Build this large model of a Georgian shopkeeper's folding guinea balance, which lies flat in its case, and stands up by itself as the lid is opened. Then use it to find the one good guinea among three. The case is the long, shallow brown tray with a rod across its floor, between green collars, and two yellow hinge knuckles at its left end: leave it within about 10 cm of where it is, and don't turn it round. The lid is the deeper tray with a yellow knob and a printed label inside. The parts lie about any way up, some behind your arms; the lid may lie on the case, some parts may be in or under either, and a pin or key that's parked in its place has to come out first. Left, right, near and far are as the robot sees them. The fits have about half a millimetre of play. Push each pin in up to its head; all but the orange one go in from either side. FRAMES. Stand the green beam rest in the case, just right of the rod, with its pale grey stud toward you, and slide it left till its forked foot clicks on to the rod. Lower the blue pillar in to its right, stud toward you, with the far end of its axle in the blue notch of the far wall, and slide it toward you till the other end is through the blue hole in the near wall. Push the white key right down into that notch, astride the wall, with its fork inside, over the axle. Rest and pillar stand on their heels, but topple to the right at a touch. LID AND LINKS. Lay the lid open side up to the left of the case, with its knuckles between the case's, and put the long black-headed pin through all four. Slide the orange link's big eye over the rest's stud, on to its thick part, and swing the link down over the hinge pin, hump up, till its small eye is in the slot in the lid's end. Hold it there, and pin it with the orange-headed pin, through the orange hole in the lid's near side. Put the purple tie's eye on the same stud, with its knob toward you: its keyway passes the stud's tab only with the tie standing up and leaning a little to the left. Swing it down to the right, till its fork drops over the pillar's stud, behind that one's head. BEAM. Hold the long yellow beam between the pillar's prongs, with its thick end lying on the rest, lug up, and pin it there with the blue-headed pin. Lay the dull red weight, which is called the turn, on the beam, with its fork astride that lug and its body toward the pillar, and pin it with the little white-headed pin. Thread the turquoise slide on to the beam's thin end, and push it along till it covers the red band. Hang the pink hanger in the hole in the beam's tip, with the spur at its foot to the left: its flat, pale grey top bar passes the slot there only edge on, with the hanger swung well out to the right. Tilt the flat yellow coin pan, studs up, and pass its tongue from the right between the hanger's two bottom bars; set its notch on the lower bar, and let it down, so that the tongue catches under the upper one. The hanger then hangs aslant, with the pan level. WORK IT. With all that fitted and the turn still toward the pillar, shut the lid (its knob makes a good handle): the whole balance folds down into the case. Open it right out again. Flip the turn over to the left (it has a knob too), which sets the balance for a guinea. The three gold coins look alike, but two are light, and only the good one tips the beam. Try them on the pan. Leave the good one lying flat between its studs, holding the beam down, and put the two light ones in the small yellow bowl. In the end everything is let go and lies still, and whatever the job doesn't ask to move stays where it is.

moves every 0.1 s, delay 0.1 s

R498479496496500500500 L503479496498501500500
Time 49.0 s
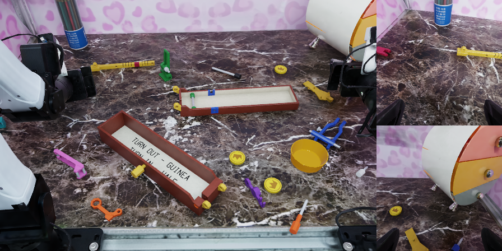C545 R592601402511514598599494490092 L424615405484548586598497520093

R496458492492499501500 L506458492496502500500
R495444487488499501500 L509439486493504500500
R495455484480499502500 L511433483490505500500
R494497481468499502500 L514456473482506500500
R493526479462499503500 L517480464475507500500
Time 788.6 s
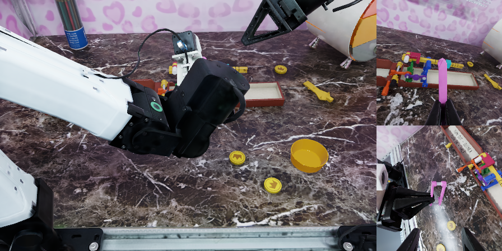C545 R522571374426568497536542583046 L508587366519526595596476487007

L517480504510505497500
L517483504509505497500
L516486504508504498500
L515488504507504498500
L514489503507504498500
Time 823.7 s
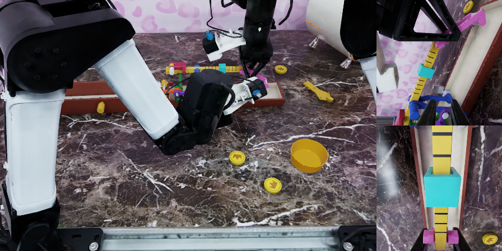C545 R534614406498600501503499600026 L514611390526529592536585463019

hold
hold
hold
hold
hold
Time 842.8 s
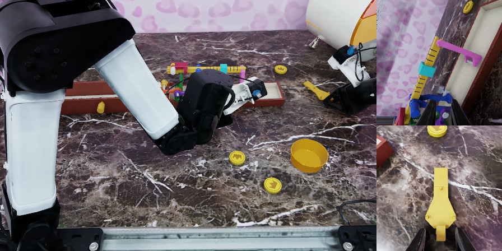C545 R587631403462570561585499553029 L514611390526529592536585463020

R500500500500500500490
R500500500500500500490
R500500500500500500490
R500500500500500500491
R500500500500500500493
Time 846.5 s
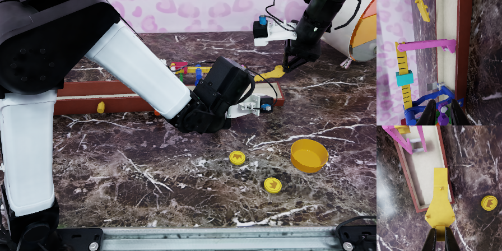C545 R555611409481597514519490598009 L514615389517549585497587450020

R499502484491492492500
R501502485492492492500
R499501488492492492500
R497501487492491492500
R498501487492491492500
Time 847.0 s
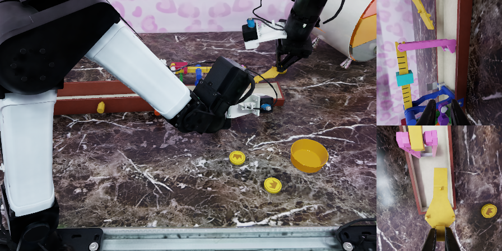C545 R551610408487599509510492599009 L514615389517549585497587450020

R500501487492493493500
R503502486493495495500
R506503486493496496500
R507503487494497497500
R506502488494497497500
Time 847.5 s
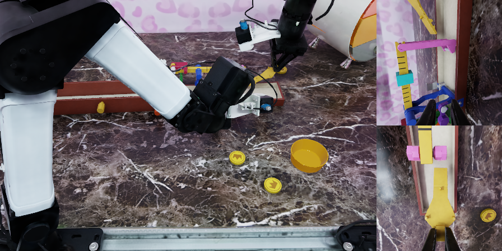C545 R550610408491599506506494600009 L514615389517549585497587450020

R506502489494498498500
R505502491495498498500
R503501494497499499500
R502501497
hold
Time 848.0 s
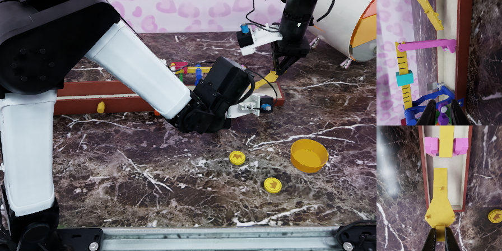C545 R551611405493600501503499600009 L514615389517549585497587450020

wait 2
R498500501500500498500
R495501502500500497500
R495501502500501497500
R492502501500501496500
R491502500500501495500
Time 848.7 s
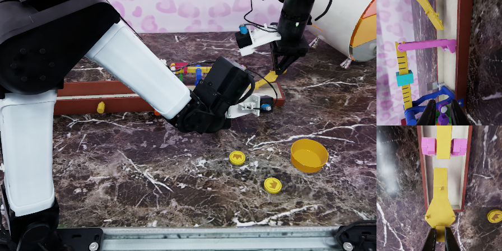C545 R550611405495600501502499600009 L514615389517549585497587450020

R492501501500501496500
R495501500500502497500
hold
hold
hold
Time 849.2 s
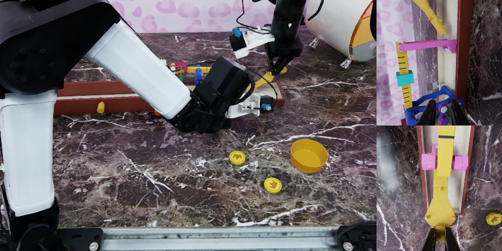C545 R549612406499600501501499600009 L514615389517549585498587450020

hold
R498500500
hold
hold
hold
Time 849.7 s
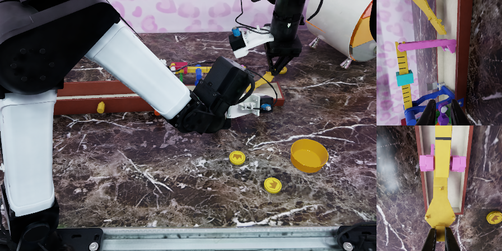C545 R548612406499600501503499600009 L514615389517549585497587450020

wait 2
R499500500
R498500500
R497500500
R496500500
R496500500
R497500500
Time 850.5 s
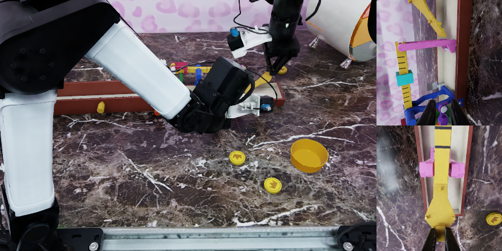C545 R547612406499600501503499600009 L514615389517549585497587450020

R497500499
R497501499500500499500
R497500499
R497500500
R497500500
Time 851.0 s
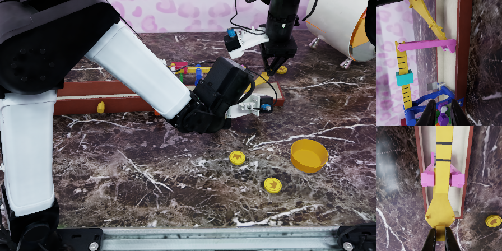C545 R546612406500600501503499600009 L514615389517549585497587450020

R498500500
hold
hold
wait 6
R498500500500500499500
R497501500500500498500
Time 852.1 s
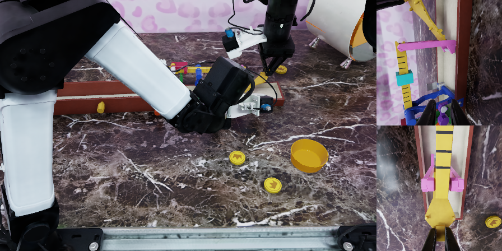C545 R545612406500600501503499600009 L514615389517549585497587450020

R496501500
R496501499499499497500
R497501499
R498501499499500497500
R499502498
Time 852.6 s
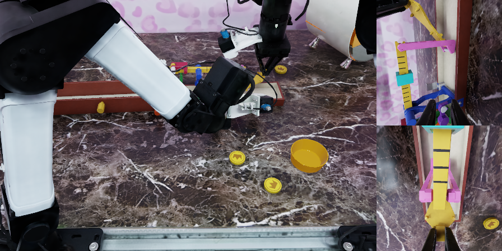C545 R543612406503600501502499600009 L514615389517549585497587450020

R500503499500500497500
R500503499
R500504499500500497500
R499505500
R499505500
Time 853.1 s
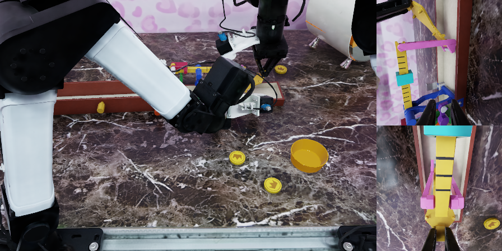C545 R543613406506600501502499600009 L514615389517549585497587450020

R500503500
hold
R499500500500500499500
R498500500
R497500500500500498500
R497500499
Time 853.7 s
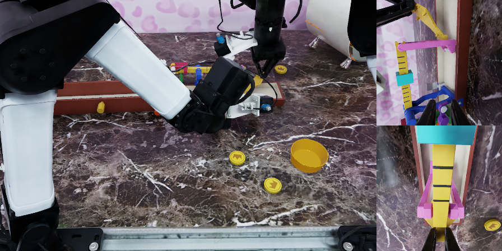C545 R542614406507600501502499600009 L514615389517549585497587450020

R498500499500500497500
R498500498
R498499498500501497500
R498499498499501496500
R498499499499500496500
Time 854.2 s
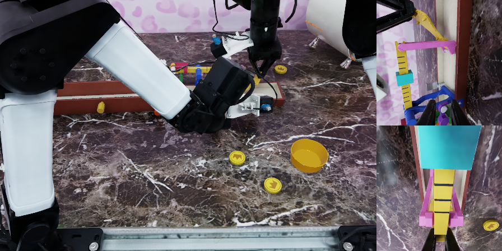C545 R540613406510600501502499600009 L514615389517549585497587450020

R499500499499500496500
R500502497499500496500
R500502497499501497500
R500502498
R499502499
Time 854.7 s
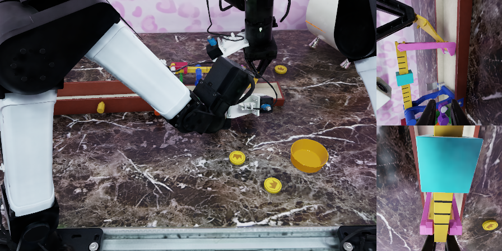C545 R539614406513599501502499600009 L514615389517549585497587450020

R499502499500500498500
R498503499
R499502499
hold
hold
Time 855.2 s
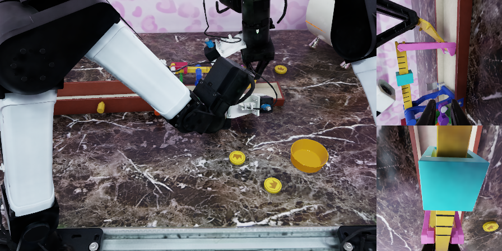C545 R538614406514599501502499600009 L514615389517549585497587450020

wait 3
R503501500
R505501501500501500500
R505501501
R505502501500502501500
R505502500
R505503500500501503500
R505503500500501504500
R505501501501501505500
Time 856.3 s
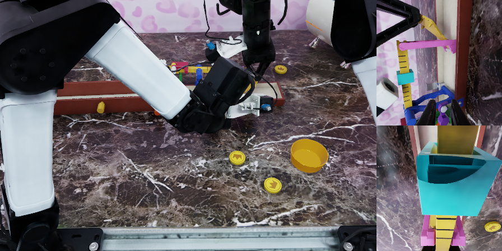C545 R539615406514599500503500600009 L514615389517549585497587450020

R504500501501500505500
R505500502501500504500
R505501502501499505500
R505501502502499505500
R505501502502499506500
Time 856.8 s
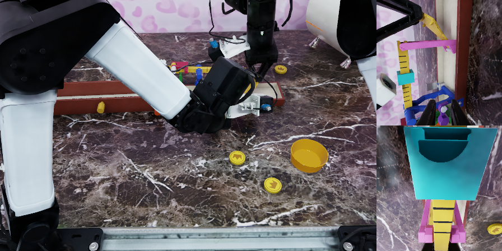C545 R540616405509600499505500600009 L514615389517549585497587450020

R505501502502499507500
R505502502502498507500
R505502502502498507500
R505502502502498507500
R505502502502498507500
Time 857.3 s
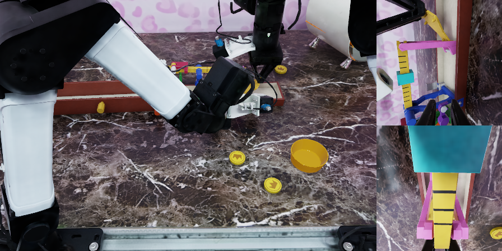C545 R541617405502600500505500600009 L514615389517549585497587450020

R505501502502498505500
R504500502502498504500
R503499502502499502500
R503499502
R503499502
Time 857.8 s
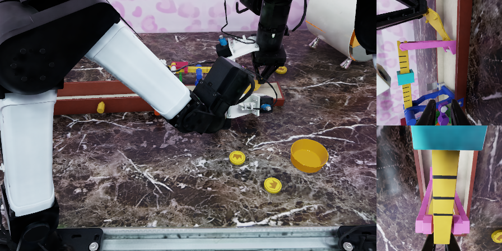C545 R542617405498600500504501600009 L514615389517549585497587450020

R503499502
R503499502
R502498502
R502498502
R501498501
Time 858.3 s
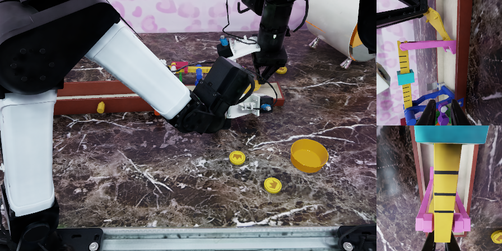C545 R542618406497600501504499600009 L514615389517549585497587450020

R501498500
R501498500
R500498500
R500498500
R500498500
R500498500
R500498500
R500498500
hold
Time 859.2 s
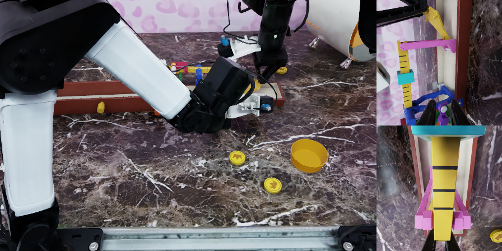C545 R542618406497600501504499600009 L514615389517549585498587450020

hold
R501499499500500502500
R502500499500499504500
R502501499500499506500
R501502500500499508500
R497503501500499510500
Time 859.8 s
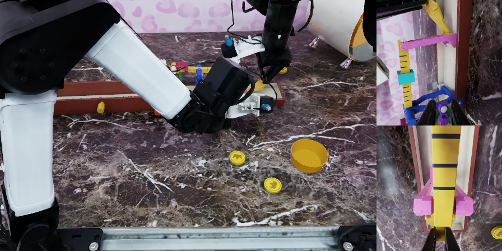C545 R545618406497600502505499600009 L514615389517549585498587450020

R495503500500499511500
R493503500500498512500
R492503501500498512500
R491503501500498512500
R491503501500498512500
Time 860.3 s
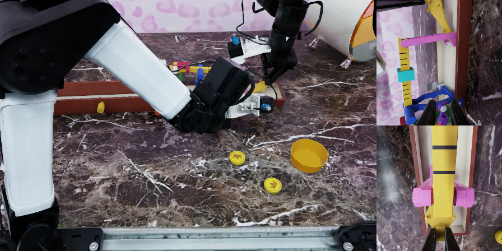C545 R546619406487599501505499600009 L514615389517549585498587450020

R490503501500498513500
R490502501501498513500
R490502501501498513500
R490501501501498513500
R490501502501499513500
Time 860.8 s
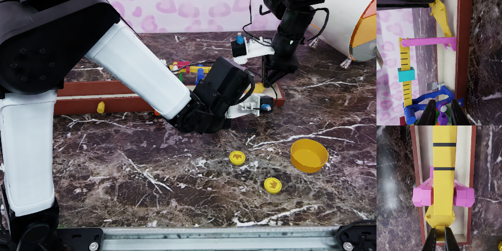C545 R545621406477597502504499600009 L514615389517549585498587450020

R490502501500499513500
R490502501500499513500
R489501501501498513500
R489501501501498513500
R489500501501498513500
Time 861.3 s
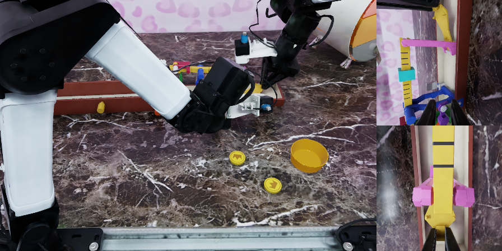C545 R543623406467594501504500600009 L514615389517549585498587450020

R489500501501499513500
R489500501501499514500
R488500500501499514500
R488499501501498514500
R488499501501498514500
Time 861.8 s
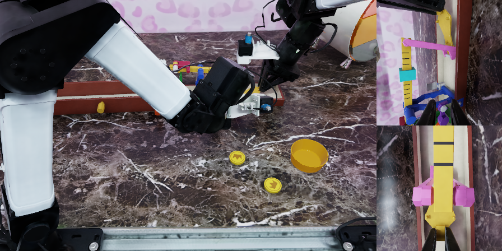C545 R542624406457590502505500600009 L514615389517549585498587450020

R488499501501498514500
R488500500501499514500
R487500500501499514500
R487499501501499514500
R487497502501498514500
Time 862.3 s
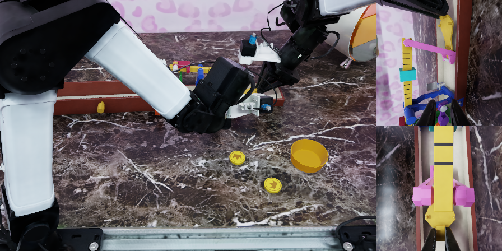C545 R540625406448586502505500600009 L514615389517549585498587450020

R487497501501498514500
R487499500500498514500
R488501498500498512500
R490500499500498510500
R491500499499498508500
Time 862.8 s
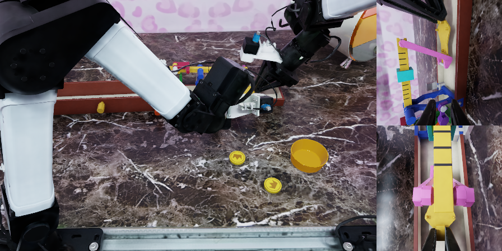C545 R539625406441581504505499600009 L514615389517549585498587450020

R492500499499499507500
R492500499499499506500
R493501499499499506500
R494502498499499505500
R496503498499499503500
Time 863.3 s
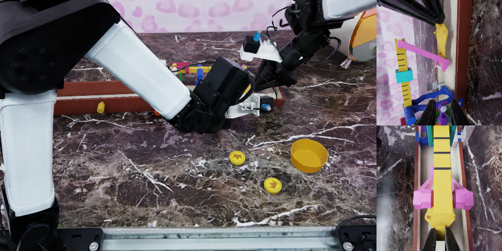C545 R537624407438578504504498600009 L514615389517549585498587450020

R497503498
R499503499
R500504499
R500504499
R500503499
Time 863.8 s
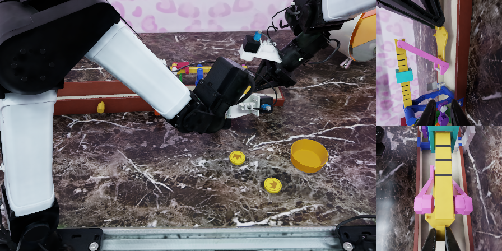C545 R536624406436577503504499600009 L514615389517549585498587450020

hold
hold
hold
R501501500499500500514
R501501500499500500511
R500500500500500500507
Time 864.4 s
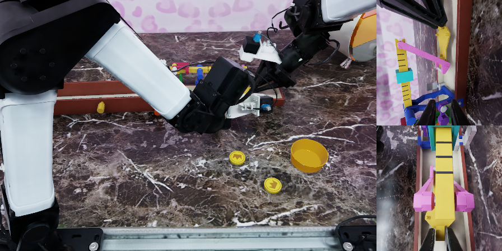C545 R536625406436577503503499600020 L514615389517549585498587450020

hold
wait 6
R503495500 L488499500499496494500
R506491500 L476499499499491488500
R508486500 L468498497499489483500
R509480500 L467489500500486479500
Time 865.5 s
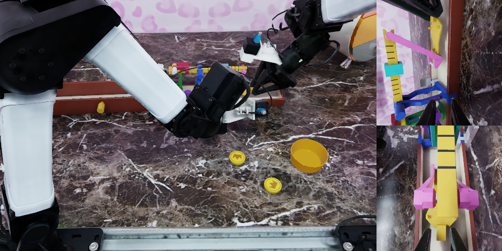C545 R538625406437577502504501600020 L508620387514552584502585447020

R508469499500503499500 L471482503502486475506
R506458498501506499500 L473480503502486474506
R512456493500512497500 L472484502502486475506
R520462490498519495500 L471486501502486476500
R527474485495524493500 L472486501502486476500
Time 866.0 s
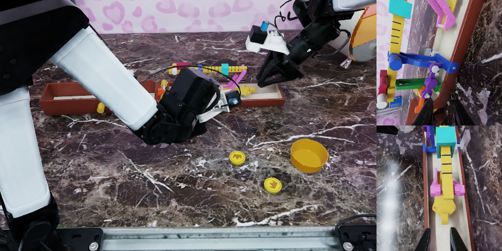C545 R540614404437577506511501599020 L495619386511550586531580449027

R531484483492526492500 L471486500502486476500
R531487485492527492500 L471486501502486476505
R531485487493527492500 L471486501502486476505
R531484486494528491500 L470488501502486476500
R531484486494528491500 L469489500502486475500
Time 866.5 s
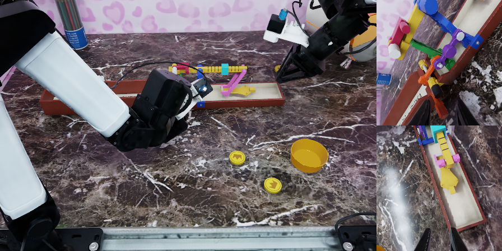C545 R551608396446583516539508592020 L482618385507549587558569456031

R531485484494528491500 L469489499502486475500
R532486484493528491500 L469489499502486475500
R533487483493528491500 L470489499502486476500
R534487483493528491500 L469490499501486476500
R534487482493528491500 L469491499501486476500
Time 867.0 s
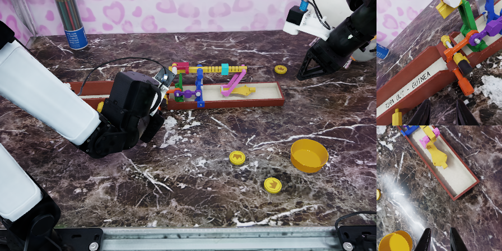C545 R561602389459588523565511575020 L469617383503549587581550469031

R534487482493529491500 L468493498501486477500
R534487481493529491500 L468496496500487478500
R534487480493528491500 L468497496500487478500
R535487480493528491500 L468497496499487479500
R535487480493528491500 L469499495499488479500
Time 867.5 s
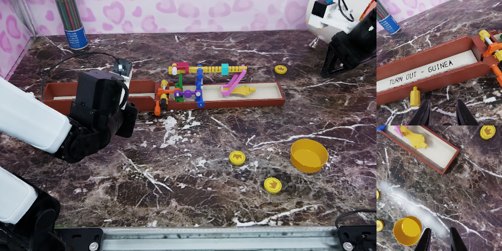C545 R571596382473593526585510551020 L455615383499547588596525488031

R534485480493528491500 L469500494498488479500
R534482482494528491500 L469502493498489480500
R526484488497521492500 L481502494498493485500
R525484490498520492500 L493503495498498491500
R523485490498518492500 L502504496498501496500
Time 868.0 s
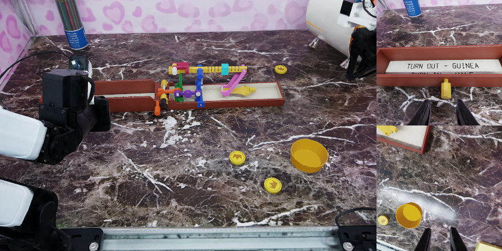C545 R580593375486597522596508526020 L445614382496548587600504502031

R524484491499518492500 L500503497
R519485494501514494500 L499501498
R518486494501513494500 L498501498
R516487495501512494500 L498500498
R516486497501511494500 L498499499
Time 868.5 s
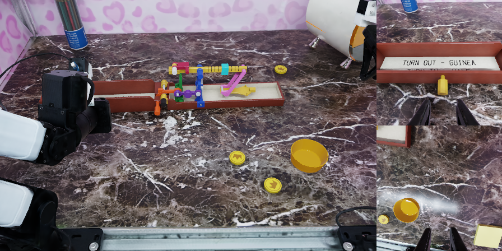C545 R585591372493598519599505511020 L445615381497550587600502502031

R516486497502511494500
R516486497502510494500
R516487496502510494500
R514487497502509494500
R512488499503507495500
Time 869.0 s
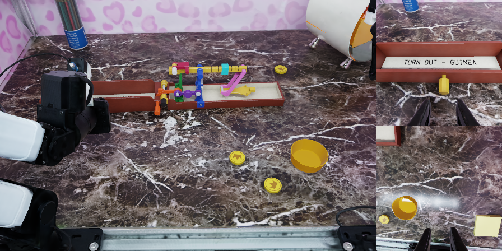C545 R588589370496598517600503503020 L445615381497550587600502502031

R510489501503505495500
R509490502504504495500
R509490503504504495500
R508491503504504496500
R507492503504503496500
